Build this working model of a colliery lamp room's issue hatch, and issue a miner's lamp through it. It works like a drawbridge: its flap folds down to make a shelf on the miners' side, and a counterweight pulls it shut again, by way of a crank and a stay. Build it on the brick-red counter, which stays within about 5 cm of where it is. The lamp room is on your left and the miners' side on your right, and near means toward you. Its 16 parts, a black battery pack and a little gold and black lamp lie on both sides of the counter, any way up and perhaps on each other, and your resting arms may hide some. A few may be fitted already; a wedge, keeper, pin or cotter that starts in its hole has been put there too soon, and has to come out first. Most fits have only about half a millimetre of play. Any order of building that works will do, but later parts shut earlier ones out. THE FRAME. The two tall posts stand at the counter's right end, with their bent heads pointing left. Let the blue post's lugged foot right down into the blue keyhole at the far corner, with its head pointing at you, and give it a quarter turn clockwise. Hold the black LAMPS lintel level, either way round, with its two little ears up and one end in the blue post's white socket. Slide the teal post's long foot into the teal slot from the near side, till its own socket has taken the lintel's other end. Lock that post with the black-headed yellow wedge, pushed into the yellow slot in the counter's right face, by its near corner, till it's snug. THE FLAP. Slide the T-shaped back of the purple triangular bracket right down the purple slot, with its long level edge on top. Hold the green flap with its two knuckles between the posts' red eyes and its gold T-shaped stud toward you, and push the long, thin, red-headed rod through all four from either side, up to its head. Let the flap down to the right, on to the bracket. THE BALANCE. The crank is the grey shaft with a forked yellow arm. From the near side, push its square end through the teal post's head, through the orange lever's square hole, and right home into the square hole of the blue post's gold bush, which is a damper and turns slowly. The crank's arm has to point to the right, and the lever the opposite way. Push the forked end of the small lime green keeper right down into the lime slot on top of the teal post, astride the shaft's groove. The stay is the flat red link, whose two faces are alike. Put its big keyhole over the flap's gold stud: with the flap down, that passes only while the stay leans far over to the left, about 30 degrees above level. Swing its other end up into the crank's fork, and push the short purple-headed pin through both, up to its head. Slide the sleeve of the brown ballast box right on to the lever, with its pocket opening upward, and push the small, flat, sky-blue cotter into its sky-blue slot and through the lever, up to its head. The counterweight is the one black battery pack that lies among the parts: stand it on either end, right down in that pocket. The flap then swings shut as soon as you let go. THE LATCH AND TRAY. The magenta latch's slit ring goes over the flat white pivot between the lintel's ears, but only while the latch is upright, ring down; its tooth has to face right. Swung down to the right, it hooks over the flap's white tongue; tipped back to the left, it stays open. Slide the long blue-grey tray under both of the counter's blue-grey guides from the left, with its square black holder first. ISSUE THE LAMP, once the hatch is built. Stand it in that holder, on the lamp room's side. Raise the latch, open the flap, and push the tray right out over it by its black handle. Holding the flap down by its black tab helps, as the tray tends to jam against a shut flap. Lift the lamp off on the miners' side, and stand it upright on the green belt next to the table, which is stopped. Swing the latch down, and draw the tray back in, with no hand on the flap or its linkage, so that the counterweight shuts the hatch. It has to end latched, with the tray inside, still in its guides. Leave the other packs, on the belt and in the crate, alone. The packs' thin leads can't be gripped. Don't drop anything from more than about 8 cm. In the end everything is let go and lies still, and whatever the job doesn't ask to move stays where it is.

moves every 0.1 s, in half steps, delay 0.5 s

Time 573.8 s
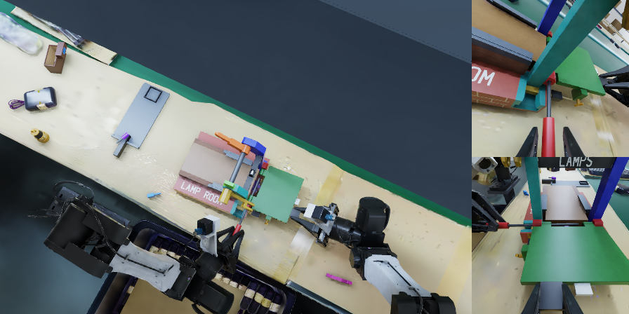C574 R537746284414535537539501592022 L503750274559538571577447464014

L500498500500500500486
L500498500500500500489
L500498500500500500489
L500498500500500500489
hold
